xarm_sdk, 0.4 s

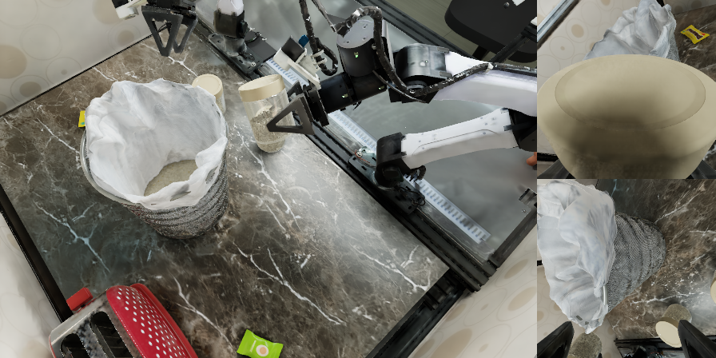R 266 -131 301, 52 40 -75, -53 -54 -65, 94. L 218 126 287, 79 -47 -38, -61 -57 -55, 78. Camera 479 406 792, -30 -34 -89, -75 66 0
right.set_servo_cartesian([266.2, -130.8, 301.2, -139.2, -3.7, -48.0])
right.set_gripper_position(850)
left.set_servo_cartesian([217.9, 126.1, 287.3, -124.7, -47.6, -93.6])
left.set_gripper_position(704)

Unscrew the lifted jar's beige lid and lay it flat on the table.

right.set_servo_cartesian([232.2, -88.0, 347.5, -141.9, 11.6, -51.5])
left.set_servo_cartesian([221.5, 113.2, 341.0, -107.2, -50.2, -96.6])
left.set_gripper_position(579)
